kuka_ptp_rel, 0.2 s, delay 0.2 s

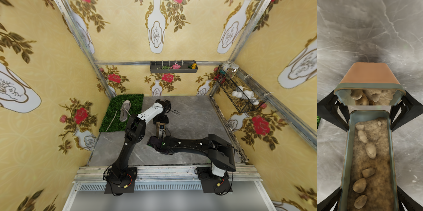R joints 69 108 69 -34 35 64, 225 35 63, 63 4 -78, 3 -100 -3, 81. L joints -38 134 118 -78 2 -39, 347 37 59, -7 2 -100, 3 -100 -2, 81. Camera -51 52 789, 64 0 -77, -1 -100 -1

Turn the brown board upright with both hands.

R: PTP_REL {A1 -0.01, A2 -0.01, A3 0.08, A4 -0.23, A5 -0.02, A6 -0.04}
R: GRIP(74.2)
L: PTP_REL {A1 -0.04, A2 0.20, A3 0.42, A4 -0.23, A5 0.10, A6 0.08}
L: GRIP(92.2)
